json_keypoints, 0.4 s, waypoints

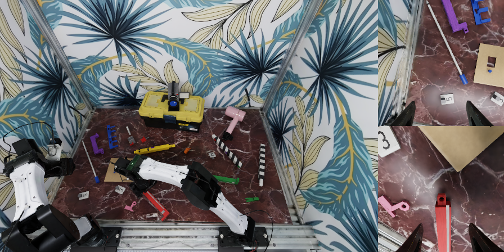R 181 123 54, 0 5 -100, 73 -68 -3, 55. L 229 449 172, 41 9 -91, 16 -99 -3, 63. Camera -109 -63 898, 62 -1 -79, 0 -100 2
{"right": {"points": [181.0, 117.2, 173.5, 153.9, 149.2, 54.9, 208.8, 97.6, 52.4]}, "left": {"points": [180.6, 437.5, 280.7, 236.2, 407.7, 170.4, 222.7, 489.8, 172.9]}}

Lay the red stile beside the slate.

{"right": {"points": [174.6, 113.0, 164.1, 145.8, 138.1, 44.2, 201.9, 86.8, 44.1]}, "left": {"points": [180.3, 437.9, 286.2, 236.7, 404.6, 177.3, 223.6, 486.8, 177.2]}}
